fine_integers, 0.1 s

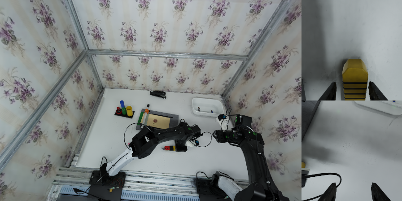R 254 -332 168, 49 12 -87, 26 -97 1, 50. L 213 -117 23, 0 -2 -100, -100 -8 0, 48. Camera -127 58 889, 65 4 -76, 7 -100 1
25446,-33180,16808,-29549,-3875,-7954,4966,21307,-11688,2299,22984,-21264,235,4833

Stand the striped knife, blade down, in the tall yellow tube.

25446,-33185,16808,-29549,-3875,-7954,5052,21102,-11165,1672,23133,-21186,20,4752
